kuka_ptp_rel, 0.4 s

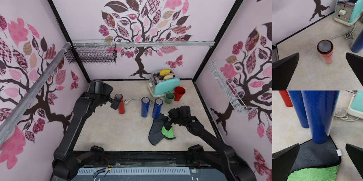R joints 15 60 24 -7 -23 -19, 262 -168 102, 55 55 -63, 69 -72 -2, 86. L joints -16 67 82 -57 1 18, 305 218 322, 71 -21 -68, -46 -86 -22, 86. Camera -113 51 881, 63 0 -77, -1 -100 -1

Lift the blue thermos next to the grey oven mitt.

L: PTP_REL {A1 -20.64, A2 -2.85, A3 8.21, A4 -16.59, A5 -0.27, A6 21.42}
